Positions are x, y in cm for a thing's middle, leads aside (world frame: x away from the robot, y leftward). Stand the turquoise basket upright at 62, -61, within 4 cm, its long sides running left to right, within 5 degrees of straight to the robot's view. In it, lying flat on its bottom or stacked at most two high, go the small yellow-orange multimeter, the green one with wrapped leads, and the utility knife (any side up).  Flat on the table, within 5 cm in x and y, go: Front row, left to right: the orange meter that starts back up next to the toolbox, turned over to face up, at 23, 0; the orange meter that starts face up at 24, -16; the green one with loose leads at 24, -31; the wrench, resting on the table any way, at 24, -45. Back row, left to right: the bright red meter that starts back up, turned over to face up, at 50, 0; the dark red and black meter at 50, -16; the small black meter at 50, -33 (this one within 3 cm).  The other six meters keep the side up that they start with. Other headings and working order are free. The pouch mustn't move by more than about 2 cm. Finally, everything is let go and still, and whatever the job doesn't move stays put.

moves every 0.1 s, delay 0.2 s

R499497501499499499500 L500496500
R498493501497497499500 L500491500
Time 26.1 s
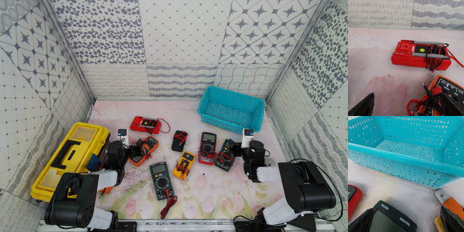C551 R589705378499544590600502500093 L449699374509541591600493494093

R496483503494493497500 L499479498499500500500
R494469508493490496500 L498466498498500500500
R492457511490486494500 L497451496496500501500
R489458508485482492500 L496449491492501502500
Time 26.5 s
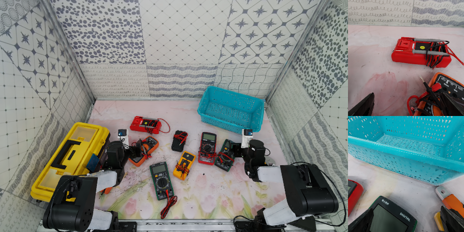C551 R589702378497548588600500503093 L449696373509543590600493494093

R487468502480480489500 L495460485486501502500
R486478497477479488500 L495474480482501503500
R485490494475479486500 L495491480482501503500
R486496493475479486500 L496500481484501503500
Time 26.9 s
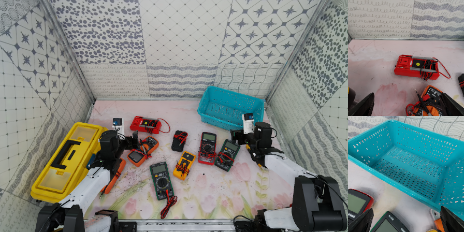C551 R586685384488556582598492519093 L448676372508545589600493494093

R486506494475479485467 L496511485489501502500
R487511493476479484467 L497515491494501502500
R485510493478479483483 L497508496
R484507495480478482500 L499505497
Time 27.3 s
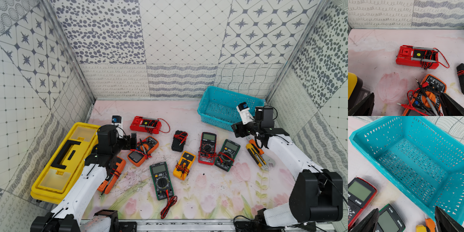C551 R584681387485573567591484538061 L447678368508557582600494495093

R486503496483479480500
R488502497484480479500
R490502497485481478500
R491502498486482477500
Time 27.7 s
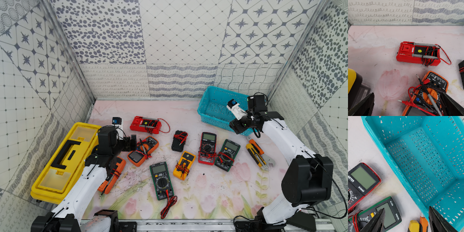C551 R579681389486585552578477559061 L447680368508558581600494495093

R493502498488482476500 L499498500
R493502498488483475500 L499497501
R494502500490483475500 L500496501
R495502501491484475500 L500496501
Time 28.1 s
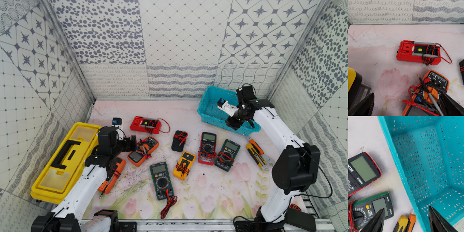C551 R575680391495590543562469572061 L447680367508558581600495494093

R499507501493487477500 L500496501
R502510502494489481500 L500496501
R504509501495493486500 L500495501
R504508502497495491500 L500496501
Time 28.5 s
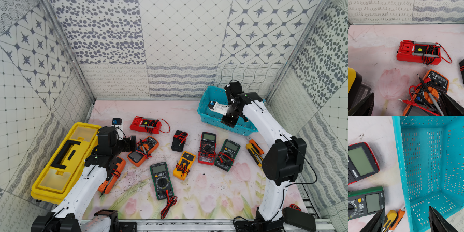C551 R572681394509592538541462583061 L447680367508558581600495494093

R503507502498497494500 L500496501
R501507502499497496500 L500495501
R500510503499498496500 L500495501
R499512504498498497500 L500496501
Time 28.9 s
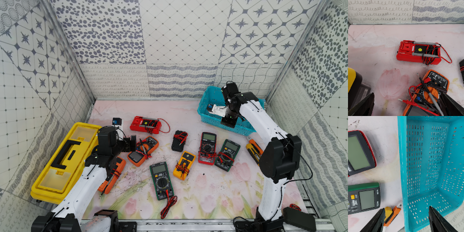C551 R573682394514592537537461584061 L447680367508558581600495494093

R500514503498499497500 L500496501
R499513502498499498500 L500495501
R499509501 L500495501
R499507501 L500495501
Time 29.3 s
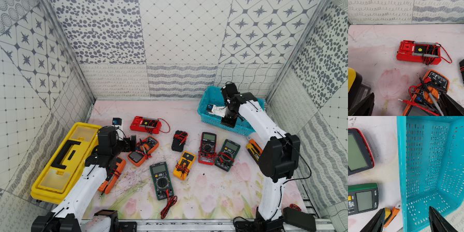C551 R573684395515592537535460585061 L447680367508558581600495494093

R499507500 L500495501
R499507499 L500496501
R499507499 L500496501
R499507499498499498500 L500497501
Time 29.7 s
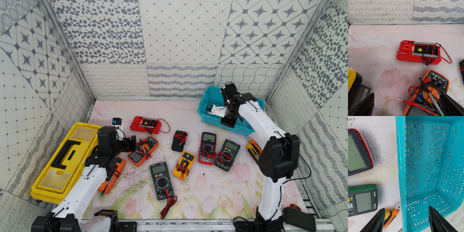C551 R573684396515592537535460584061 L447680367508558581600495494093

R499507499498499498500 L500498501
R499507499 L500498501
R499507499 L500498501
R499507499
R499507499
R499505499
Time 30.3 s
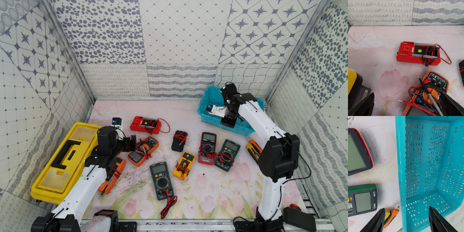C551 R574685396516592537535460585061 L447680368508557582600495494093

R499502499
hold
hold
R499501498
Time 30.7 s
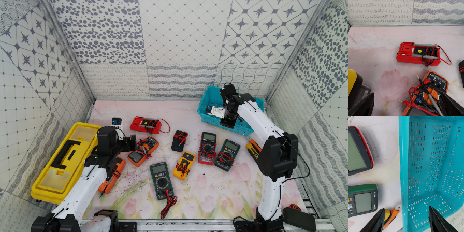C551 R573686396516592536534460585061 L447679368508557582600495494093

R498502497
R498505496
R498507497
R500511501
R501513505
R502516510
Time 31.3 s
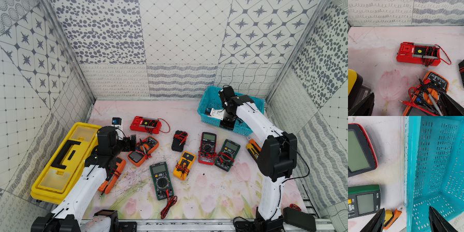C551 R573690394517593534533462586061 L447679368508557582600495494093

R504520513
R505522514
R506523513
R506517511
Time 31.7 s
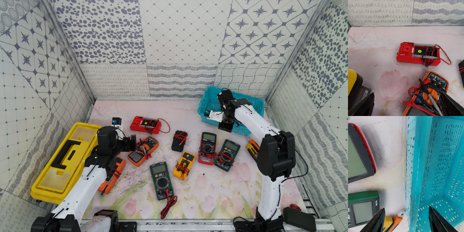C551 R572696396517592535533462586061 L447679368508557582600495494093

R506511510
R505504508502501502494
R504501505501501502494
R504501503500501501488
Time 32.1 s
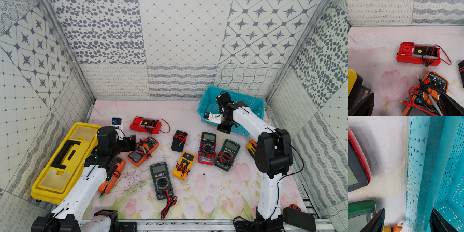C551 R573701398517592536532461586059 L447679368508557582600495494093

R504501502500501501488
R504501502500501501488
R504500502500501501488
R504500502500501501488
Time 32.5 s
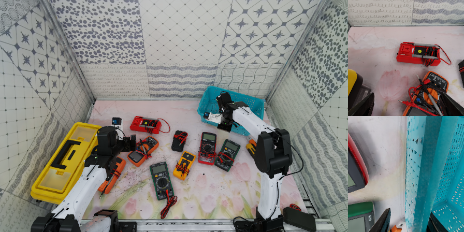C551 R573701399517592536532461586042 L447679368508557582600495494093

R504500502500501501488
R504499502500501501488
R503500500499500501488
R503501498499500501488
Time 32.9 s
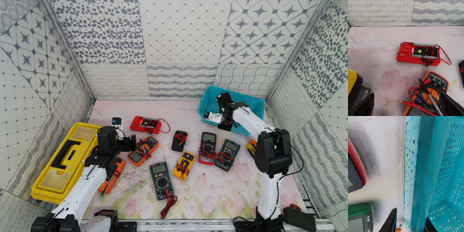C551 R574701400517591537533459585024 L447679368508557582600495494093

R502501496498500501490
R502502494497500501492
R501503493496500501494
R501503493496500501494
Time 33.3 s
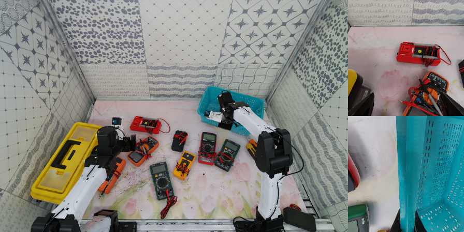C551 R574700401517591539534458584010 L447679368508557582600495494093

R501503492496500500495
R501503492496500501504
R503503492496498500500
R505503492496497500500
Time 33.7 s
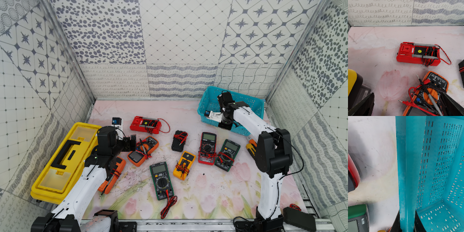C551 R574700401517591539533458584010 L447679368508557582600495494093

R509503492496494500500
R513503491496490500500
R519503490496486500500
R524503489496482500500
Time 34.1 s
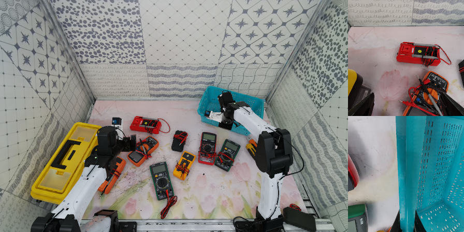C551 R575700401515590540531457585010 L447679368508557582600495494093

R527503489495480500500
R527503489495478500500
R525503488495477500500
R523503487496477500500
